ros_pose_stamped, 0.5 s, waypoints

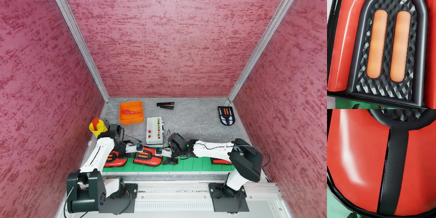R 161 53 62, -6 61 -79, 100 2 -6, 50. L 185 242 98, 5 -43 -90, -100 1 -6, 40. Camera -120 67 892, 64 -1 -77, -1 -100 1
right_pose: {position: {x: 0.1609, y: 0.0525, z: 0.0623}, orientation: {x: -0.668, y: -0.670, z: -0.204, w: 0.250}}
right_gripper: {position: 0.0498}
left_pose: {position: {x: 0.1852, y: 0.2422, z: 0.0975}, orientation: {x: 0.682, y: -0.696, z: 0.177, w: 0.138}}
left_gripper: {position: 0.0404}

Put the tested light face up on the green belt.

right_pose: {position: {x: 0.1762, y: 0.0419, z: 0.0938}, orientation: {x: -0.667, y: -0.664, z: -0.240, w: 0.238}}
right_gripper: {position: 0.0496}
left_pose: {position: {x: 0.1775, y: 0.2561, z: 0.1150}, orientation: {x: 0.689, y: -0.691, z: 0.156, w: 0.155}}
left_gripper: {position: 0.0400}
